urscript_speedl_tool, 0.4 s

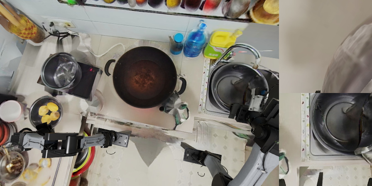R 380 729 73, 11 87 48, 98 -1 -20, 92. L -634 955 -10, -12 93 34, -31 -37 88, 8. Camera 1042, -9 98 20, 100 10 0

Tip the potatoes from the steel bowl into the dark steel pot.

speedl(in_tool([0.000, 0.000, 0.000, 0.00, 0.00, 0.00]), a=5) # right
rq_move(0) # right
speedl(in_tool([-0.032, 0.071, -0.147, -0.07, 0.33, 0.07]), a=5) # left
rq_move(255) # left
